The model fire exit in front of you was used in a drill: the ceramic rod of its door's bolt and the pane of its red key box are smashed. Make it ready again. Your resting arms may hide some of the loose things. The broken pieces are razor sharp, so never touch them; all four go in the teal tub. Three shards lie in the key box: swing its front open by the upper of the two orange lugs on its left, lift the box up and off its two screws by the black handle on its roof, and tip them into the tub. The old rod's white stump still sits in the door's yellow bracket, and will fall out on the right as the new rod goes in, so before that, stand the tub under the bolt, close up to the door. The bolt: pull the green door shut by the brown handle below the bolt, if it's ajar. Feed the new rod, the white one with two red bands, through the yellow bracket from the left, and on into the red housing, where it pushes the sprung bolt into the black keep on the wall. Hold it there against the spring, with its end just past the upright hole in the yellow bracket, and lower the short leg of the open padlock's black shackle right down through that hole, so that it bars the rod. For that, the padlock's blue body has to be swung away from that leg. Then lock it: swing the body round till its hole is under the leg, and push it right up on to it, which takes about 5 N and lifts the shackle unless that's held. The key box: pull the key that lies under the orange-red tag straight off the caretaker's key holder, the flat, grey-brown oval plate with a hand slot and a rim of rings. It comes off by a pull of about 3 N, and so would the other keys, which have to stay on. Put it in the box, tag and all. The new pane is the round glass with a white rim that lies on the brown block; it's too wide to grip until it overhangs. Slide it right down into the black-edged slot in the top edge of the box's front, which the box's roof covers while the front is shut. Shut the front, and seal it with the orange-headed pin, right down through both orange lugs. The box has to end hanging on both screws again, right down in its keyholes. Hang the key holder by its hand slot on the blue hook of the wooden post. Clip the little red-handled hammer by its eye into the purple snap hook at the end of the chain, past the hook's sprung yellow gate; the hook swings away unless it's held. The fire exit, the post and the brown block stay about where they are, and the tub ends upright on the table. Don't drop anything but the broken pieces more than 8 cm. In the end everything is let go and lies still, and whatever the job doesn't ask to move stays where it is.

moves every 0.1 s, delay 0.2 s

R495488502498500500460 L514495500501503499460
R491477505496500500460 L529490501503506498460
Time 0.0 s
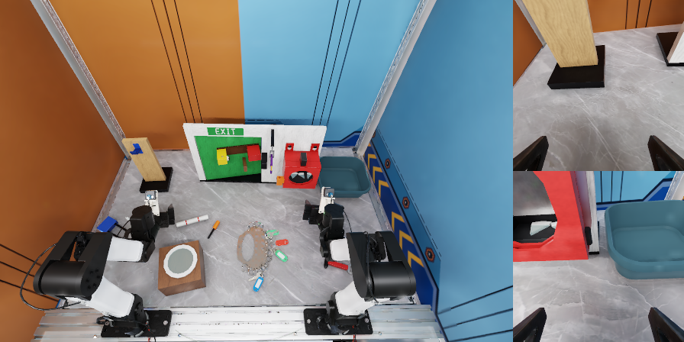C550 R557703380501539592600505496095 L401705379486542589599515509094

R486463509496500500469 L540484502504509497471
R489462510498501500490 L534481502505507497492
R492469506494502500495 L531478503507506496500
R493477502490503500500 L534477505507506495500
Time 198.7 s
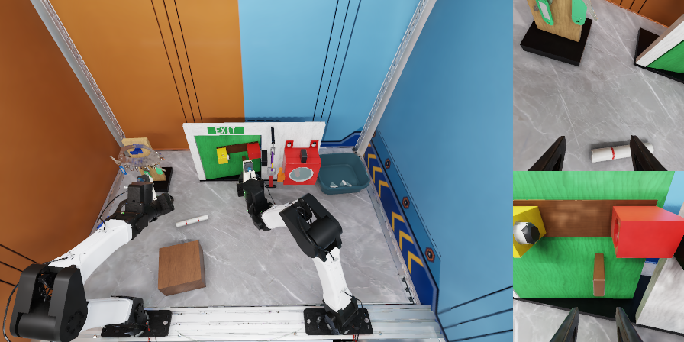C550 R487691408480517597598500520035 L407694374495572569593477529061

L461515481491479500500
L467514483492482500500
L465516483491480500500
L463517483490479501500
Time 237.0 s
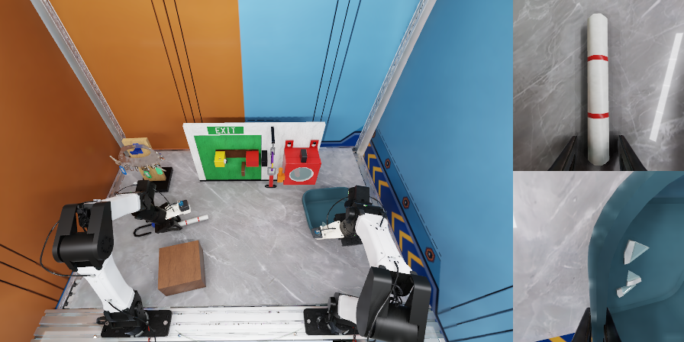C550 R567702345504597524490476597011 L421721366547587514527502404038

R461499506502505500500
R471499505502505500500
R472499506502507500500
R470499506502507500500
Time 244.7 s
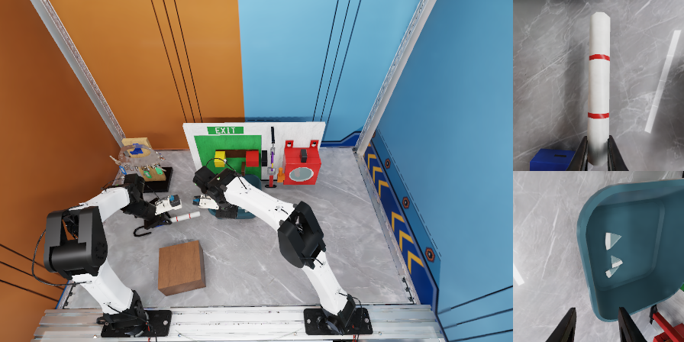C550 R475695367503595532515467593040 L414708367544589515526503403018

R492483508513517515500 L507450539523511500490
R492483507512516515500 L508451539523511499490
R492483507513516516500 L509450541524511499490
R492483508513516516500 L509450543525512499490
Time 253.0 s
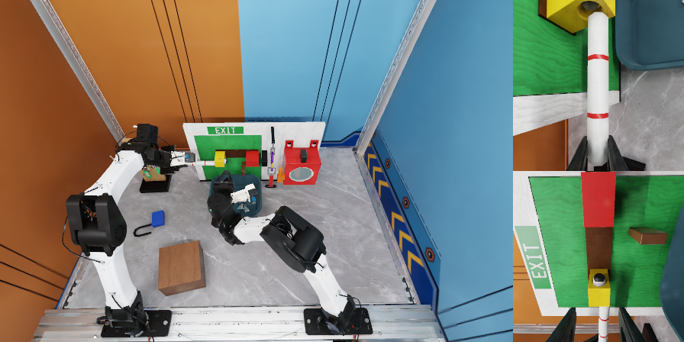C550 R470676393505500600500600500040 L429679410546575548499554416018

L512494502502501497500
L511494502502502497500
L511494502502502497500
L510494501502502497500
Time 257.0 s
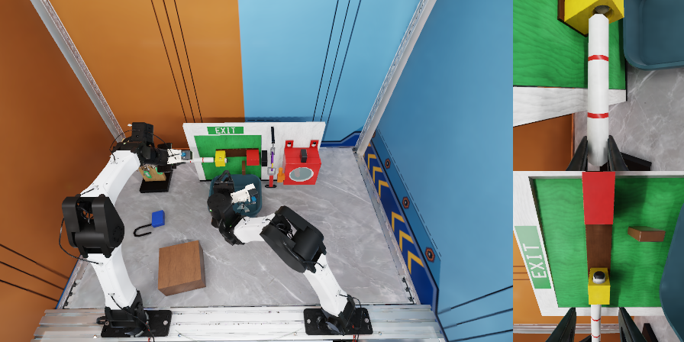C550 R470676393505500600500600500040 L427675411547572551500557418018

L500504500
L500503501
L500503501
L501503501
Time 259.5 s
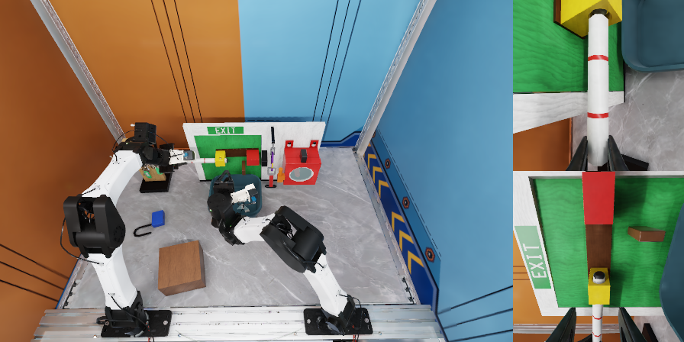C550 R470676393505500600500600500040 L429676411547573550501557418018

hold
hold
hold
hold
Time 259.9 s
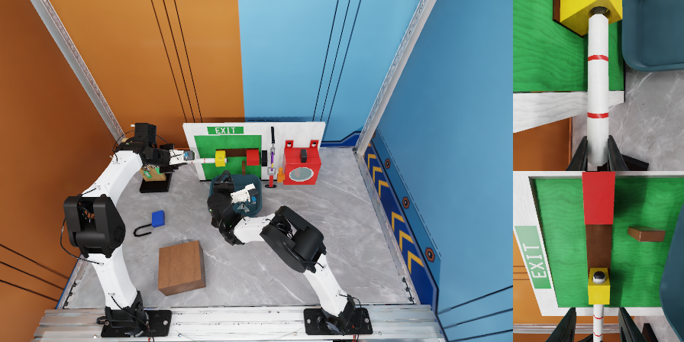C550 R470676393505500600500600500040 L429676410547573550501556417018

hold
L502499500
L504499500
L505499500
L506499499
L506499499
L506499500
L508498500
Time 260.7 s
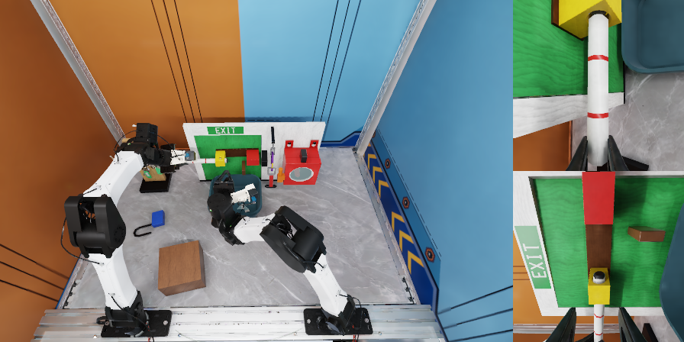C550 R470676393505500600500600500040 L430676410547573550500556417018

L510498500
L512497500
L515497500
L514497500
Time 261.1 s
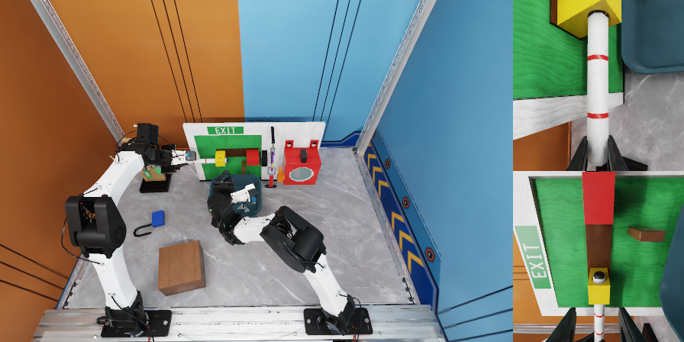C550 R470676393505500600500600500040 L430677410545574550501556417018

L513496500
L508496500
L503497500
L502497500
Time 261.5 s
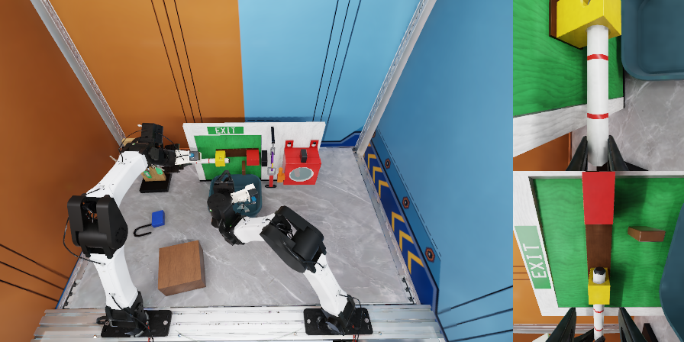C550 R470676393505500600500600500040 L434676410546573550500556417018

L502497500
L502497500
L502497500
L502497500
L502497500
L502498500
L502498500
L502497500
L502498500
R501500500500500500494 L506498500500500500504
R500500500500500500494 L511498500
R500500500500500500494 L514499500
L514499501
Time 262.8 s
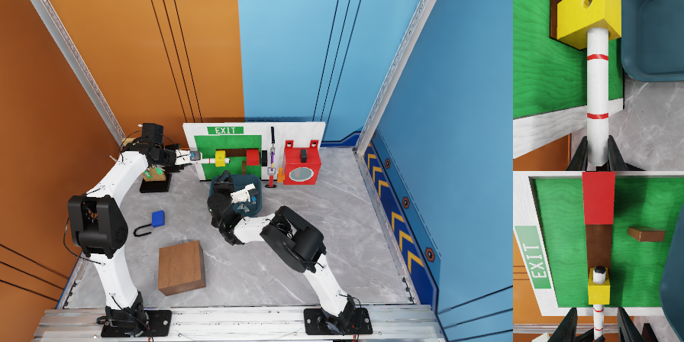C550 R470676393505500600500600500034 L436676410546573550501556417018

L514500501
L514501501
L516501501
L519501502
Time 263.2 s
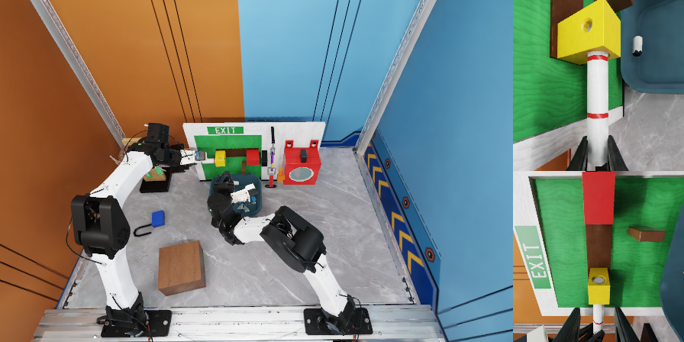C550 R470676393505500600500600500032 L439676410546573550501556417018

R501500508 L523501502
R501500517500499500500 L527500502
R500500523 L531500502
R501503528499498499500 L534500502501503499500
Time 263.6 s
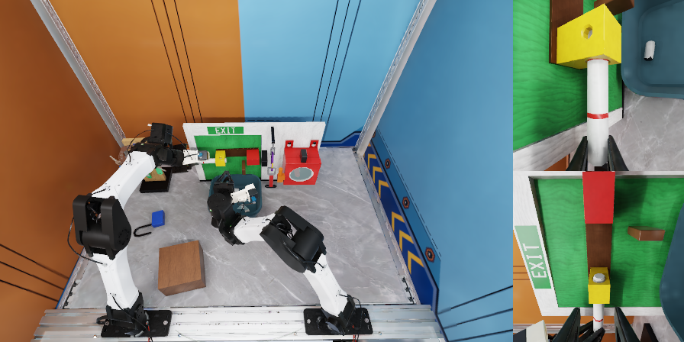C550 R470675394504499600499600501032 L441676410543574551503556417018

R501507527498497498500 L539500501501504498500
R499508525498496497500 L542501500502505497500
R497508522498496498500 L539500500501505497500
R496507518498497498500 L536500500501506497500
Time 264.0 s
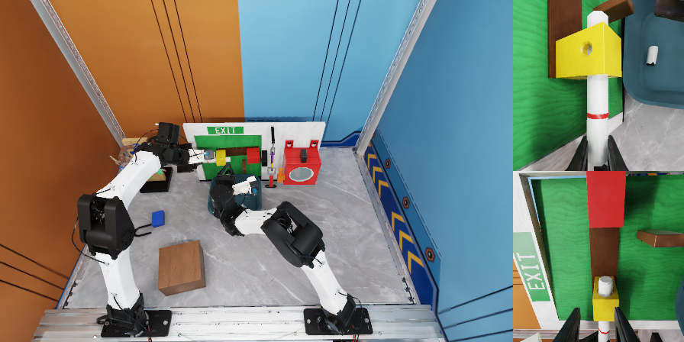C550 R471675403503499600498600501032 L446676411541575552504556417018

R496506512498498498500 L535500500501506497500
R497506511 L528500499501506497500
R498506511 L520500498501505498500
R499506512 L518500498501506498500
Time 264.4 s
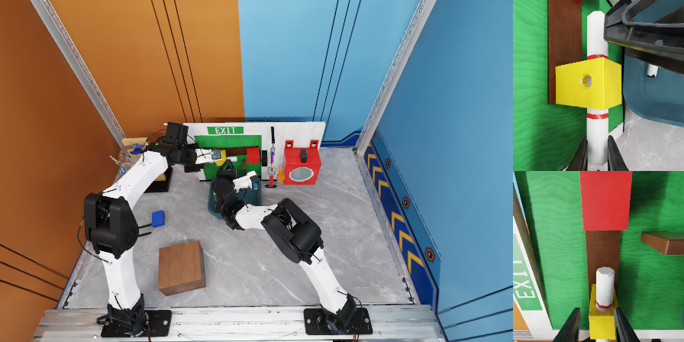C550 R471675407502500600499600500032 L451676411542574552504556417018

R500506512 L516500498501505498500
R500506511 L516500498501505498500
R500505511 L514500498501505498500
R500505509 L511500498500504499500
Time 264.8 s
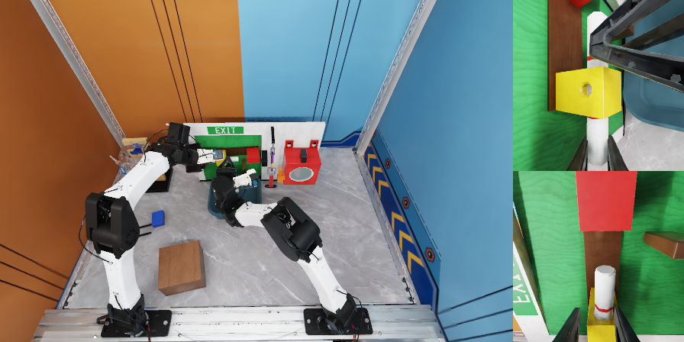C550 R471675410501500600499600500032 L453676411543574552504556418018

R500505507 L507500497500503499500
R500505505 L503500497
R499505503 L501500497
R499505503 L501500497
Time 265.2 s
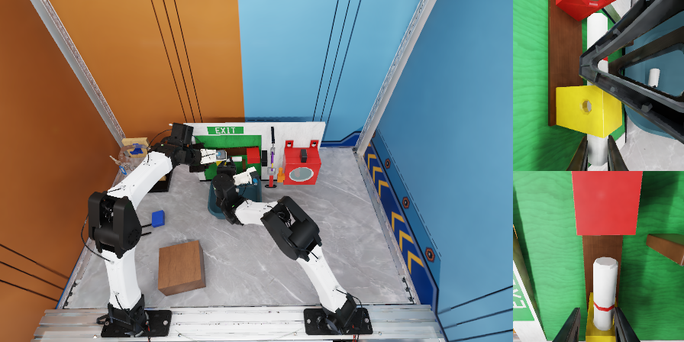C550 R471675411502500600500600500032 L455676412544573552503557418018

R499504503 L501500497
R499504502 L500500497
R498503501 L501500497
R498502500 L500500497
R498501500 L500500497
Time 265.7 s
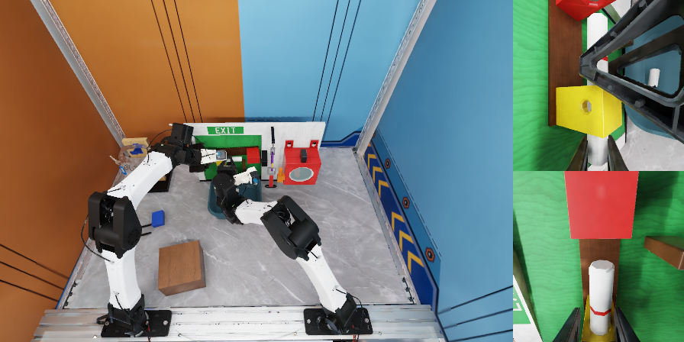C550 R471676412502501600500600499032 L455676412544573552503557418018

R498501500 L501500497
L500500497
L501500497
L501500497
L500500497
L500500497
L501500496
L501501494
L501501492
L501501490
L500501490
L499501490
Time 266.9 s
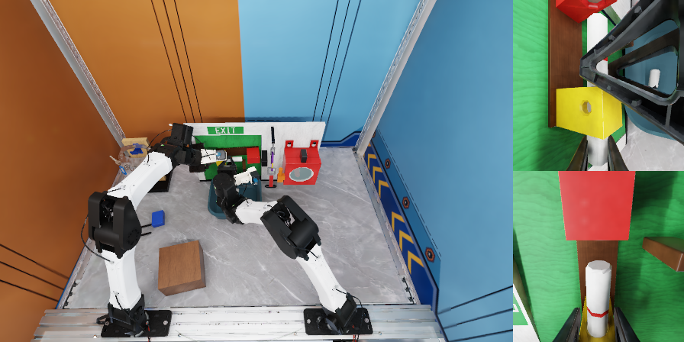C550 R471677412502501600500600499032 L456676412546572553502558419018

L499500490
L499501490497500501500
L499501490497500501500
L499501490497500501500
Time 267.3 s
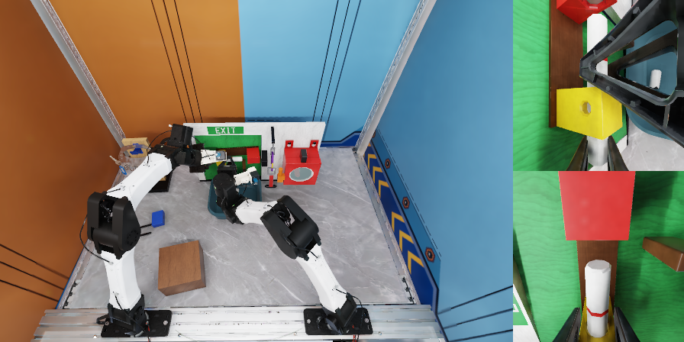C550 R471677412502501600500600499032 L456676412546571553502559419018

L499501491497500501500
L499501491496500501500
L499501490496500501500
L499501490496500501500
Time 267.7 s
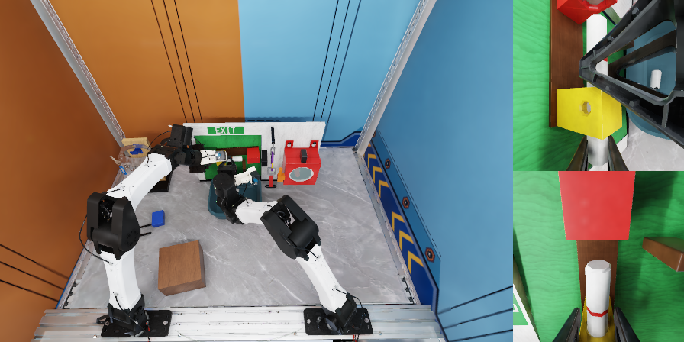C550 R471677412502501600500600499032 L456676412546571554502559419018

L499501491496500501500
L499501491496500501500
L499501491496500501500
R500499501 L500501493496500501500
R501499502 L502501495496500501500
R501499503 L503500497496500501500
R500500504 L504500499496500501500
R500500503 L504500499497500501500
R500499503 L504500499
R499499503 L504500499
R499500503 L504500499
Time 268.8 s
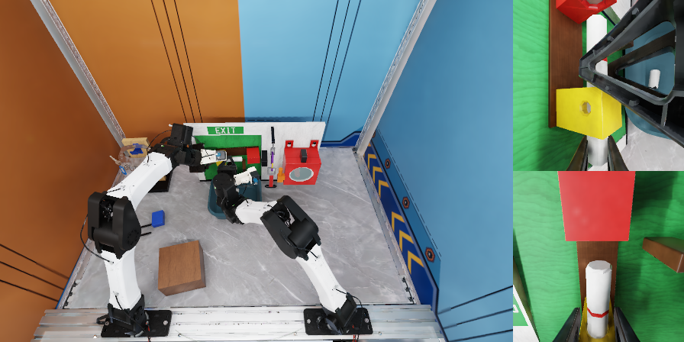C550 R471677412502501600500600499032 L456676412546572553502558419018

R499499503 L504500499
R499499503 L504500499
R499499503 L504500499
R499499503 L504500499
R499499503 L504500499
R499499503 L504500499
R499499503 L504500499
R499499503 L504500499
R499500503 L504500499
R501500503 L505500499
R502499502500501500500 L506500499499501500500
R503500502 L507500498
R504500502 L508500498500501500500
R504500502 L508500498
R504500502 L508500498
R504500502 L508500498
R504500502 L508500498
R504500502 L507500498
R503500502 L507500498
R503500500 L507500498
R502500499 L507500498
R501500498 L507500498
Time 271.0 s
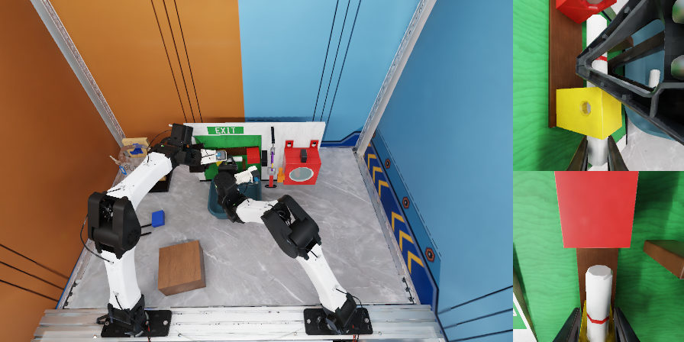C550 R472677413502501600500600499032 L456676412546572553502558419018

L507500498
L507500499
L507500498
R502500500 L507500499
R502500500 L507500499
L507500499
L507500499
L507500499
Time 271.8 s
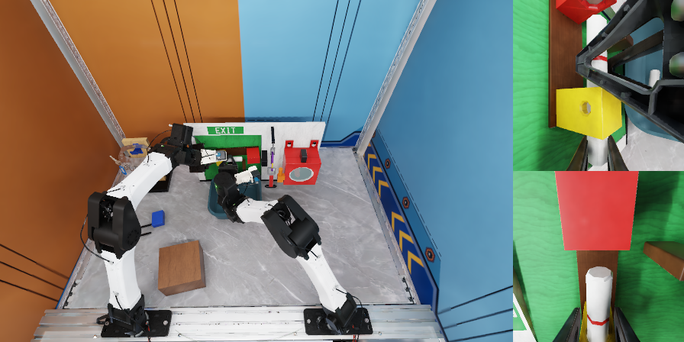C550 R472677413502501600500600499032 L456676412546572552502558419018

L507500499
L507500499
L507500498500501500509
L508500498
L508500498
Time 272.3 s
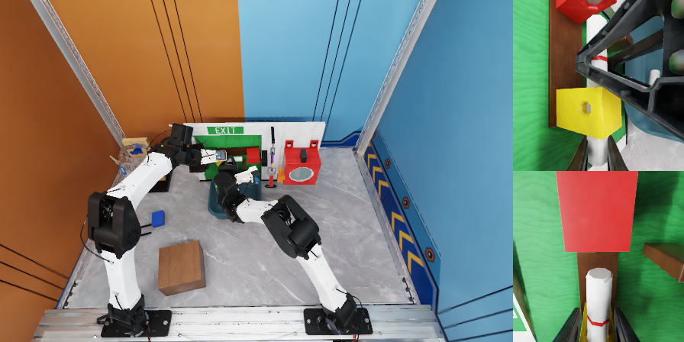C550 R472677413503501600500600499032 L456676412546572552502558419018

L508500498
L508500498
L508500498
L508500498
L508500498
L508500498
L508500498
L508500498
L508500498
L508500498
L508500498
L508500498
L508500498
L508500498
L508500498
L508500498
L510500497
L513500496500502500500
L513500496
L514500495
L514500495
L511500496
L508500498
L506500498500501500500
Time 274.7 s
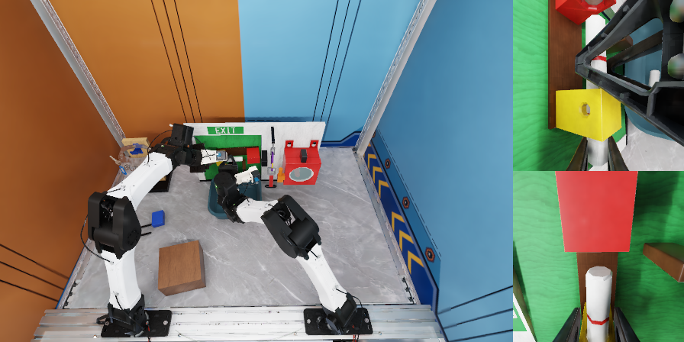C550 R472677413503501600500600499032 L456676412545572553502558419018

L505500499
L504500499
L504500499
L505500499
L505500499
L505500499
L505500499
L504500499
L504500499
L504500499
L504500499
L505500499
L505500499
L504500499
L504500499
R500500500500501500494 L503500499500500500516
R500500500500501500494 L502500499500500500516
R500500500500501500488 L496501502500498500510
R501500500500501500488 L495499507
R501500500500501500488 L495499507502498500500
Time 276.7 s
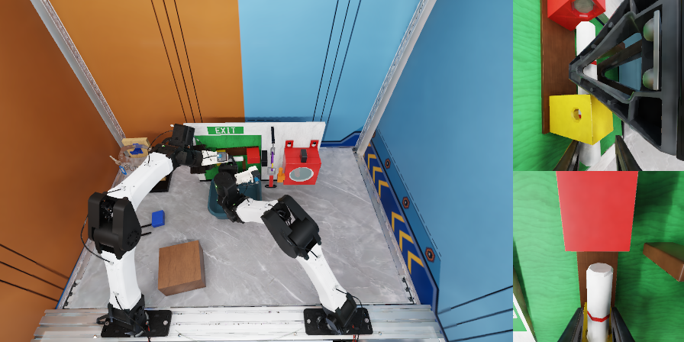C550 R472676413503501600501600499021 L457677410547573550500557418033

R501500500500501500490 L495499507502498500500
R501500500501501500494 L495499507502498500500
R501500500501501500494 L496499507502497500500
R501500500501500500494 L489492502502497500500
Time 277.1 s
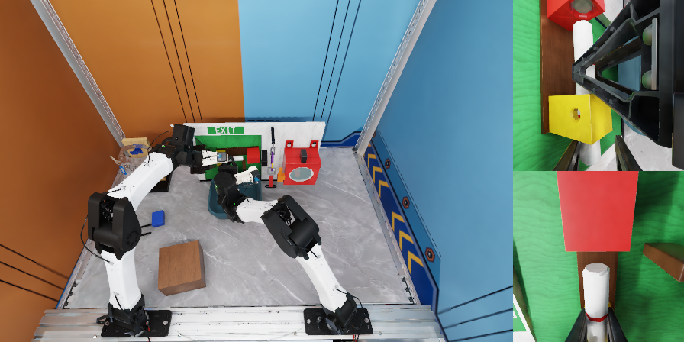C550 R472677413503501600501600499018 L457677410547573550499557418033

R501500500501500500504 L482485497502497500500
R499499498500501500500 L476479485502497500500
R498499497500502500500 L470475475501496500500
R497498496 L466479477501494502500
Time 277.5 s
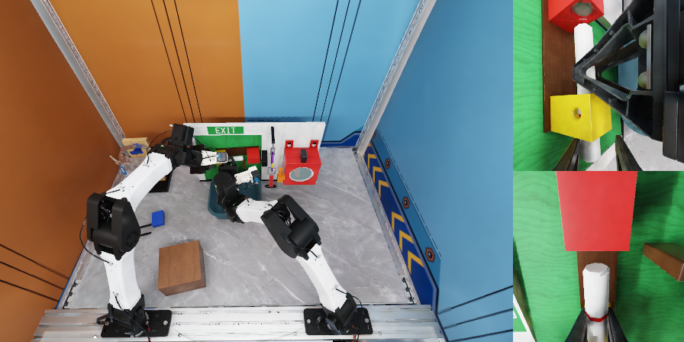C550 R473677413504501600500600499018 L458673404551572548498557418033

R495498495500503500500 L459491486497485501500
R495497494500503500500 L454506492491477500500
R495497493500504500500 L450519499486470499500
R494496492500504500500 L451522505484466498500
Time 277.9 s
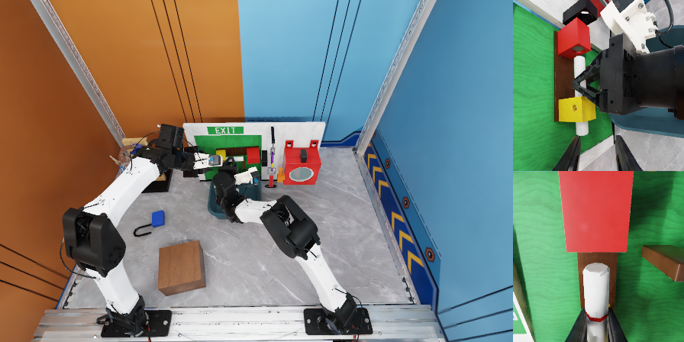C550 R473677413508501600500600499018 L455666393555570545501554416033

R495496493500504500500 L453521509484465498500
R495496494 L453521511484464498500
R496496495 L451521512485463498500
R496496496 L450522511485462499500
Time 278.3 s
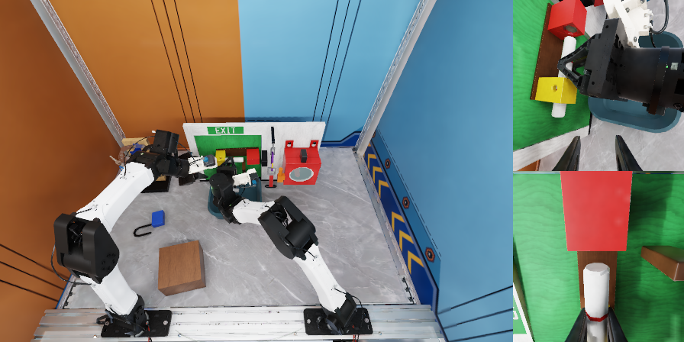C550 R472677412512501599500600499018 L452670390553573542518539410033

R499496497 L450521511485461499500
R503496498 L450520512485461500500
R505496498 L449520512486461501500
R507496498 L449521511486461501500
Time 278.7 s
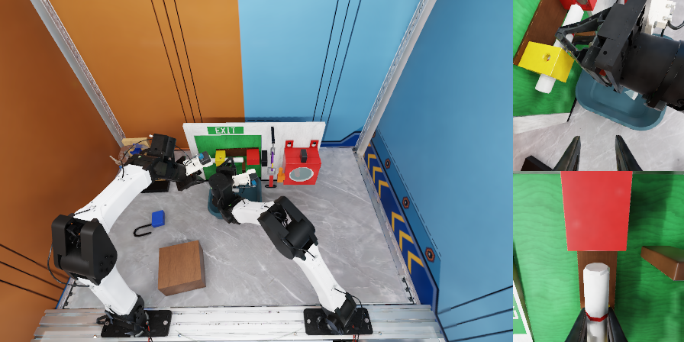C550 R472677412512501599501600499018 L447674388550577540543519412033

R509496498 L448522510486461501500
R511497498 L448521509486461501500
R513497498 L448521509486461502500
R515496497 L449521509486461502500
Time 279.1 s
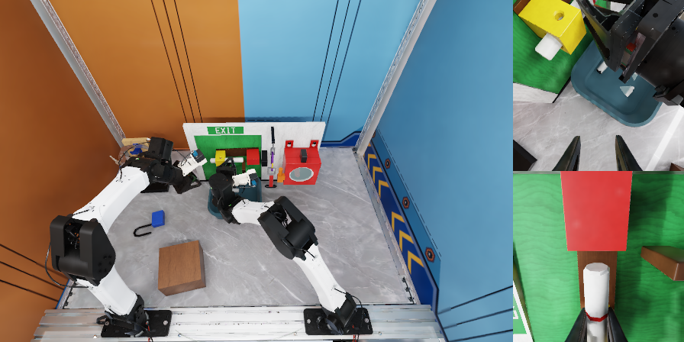C550 R473677412512501599500600499018 L443678386547579539561503420033

R517497497 L449521508486461503500
R518497496 L449521508486461503500
R519497496 L448522507486461503500
R519497496 L448522507486461504500
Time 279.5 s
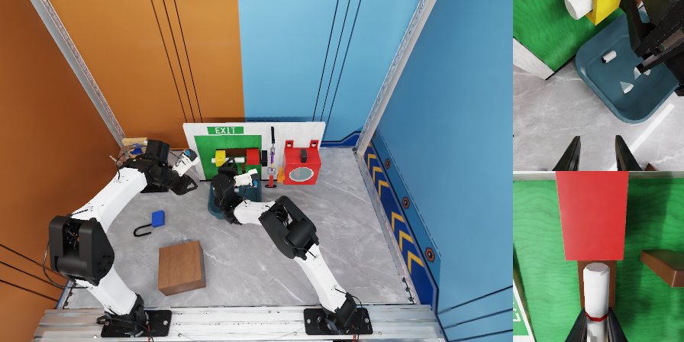C550 R474677412510500599499600500018 L438681384543583537579486440033

R521497496 L448523506486461504500
R521497496 L449523505486461504500
R518497496 L448525504486461505500
R515497496 L448525504486461505500
